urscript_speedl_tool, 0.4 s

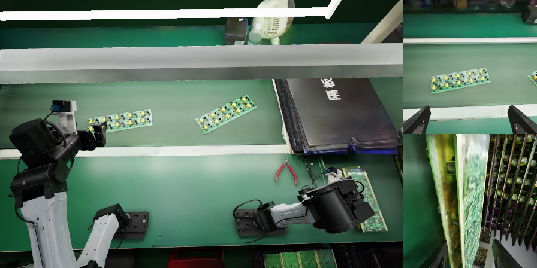R 589 808 79, 92 38 2, 38 -92 3, 55. L -350 560 272, 2 57 82, 100 -1 -2, 95. Camera 859, 0 92 40, 100 0 0

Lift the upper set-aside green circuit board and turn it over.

speedl(in_tool([0.000, 0.001, 0.007, 0.00, -0.01, -0.01]), a=5) # right
rq_move(109) # right
speedl(in_tool([0.000, 0.000, 0.000, 0.00, 0.00, 0.00]), a=5) # left
rq_move(0) # left
